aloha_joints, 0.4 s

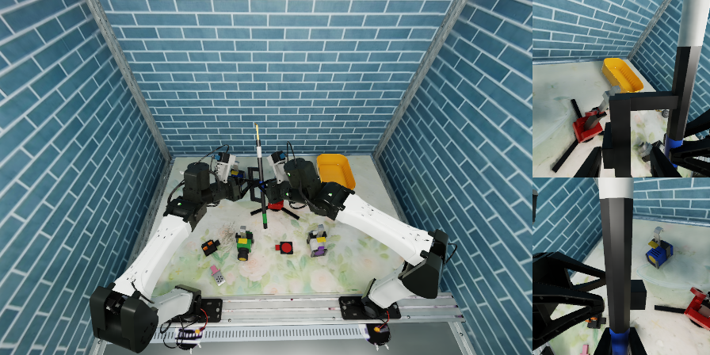R joints 50 89 88 -28 0 25, 304 59 310, 55 67 -49, 56 -74 -38, 14. L joints -16 68 60 -15 35 -18, 328 114 302, 57 -76 -31, -58 -64 50, 42. Camera -127 61 877, 64 -2 -77, -2 -100 1
[-0.271, 1.186, 1.049, -0.259, 0.607, -0.317, 0.46, 0.879, 1.549, 1.531, -0.487, -0.006, 0.441, 0.15]

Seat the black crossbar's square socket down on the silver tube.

[-0.215, 1.142, 1.038, -0.376, 0.665, -0.266, 0.47, 0.881, 1.545, 1.527, -0.493, 0.014, 0.442, 0.00]
